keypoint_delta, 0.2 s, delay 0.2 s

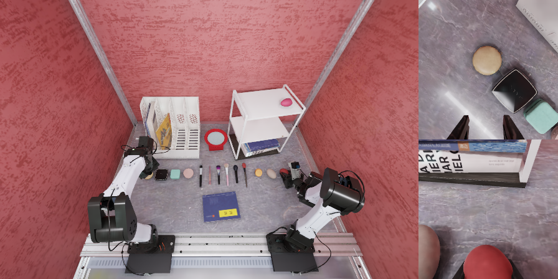R 433 864 459, -28 44 85, 95 0 31, 32. L -306 757 409, -25 94 24, 69 0 72, 32. Camera 884, 0 78 63, 100 0 0

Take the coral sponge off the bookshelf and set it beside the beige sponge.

R500500499510501502487501496 L500500500497500497503500503
